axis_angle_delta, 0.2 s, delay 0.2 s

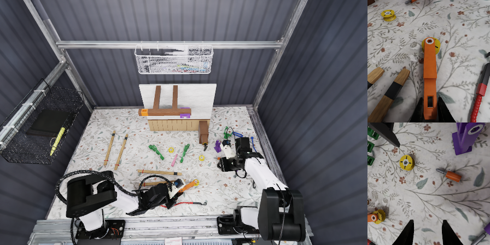R 259 -257 73, 34 34 -88, 23 -93 -28, 34. L 151 -40 14, 40 -71 -58, -88 -48 -1, 16. Camera -131 -53 891, 64 -2 -77, -2 -100 0

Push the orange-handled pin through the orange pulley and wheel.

right position: 2.9 -2.0 0.7; rotation: 0.13 -0.48 0.87 30.9; gripper: 3.3
left position: 0.0 0.0 0.0; gripper: 1.4
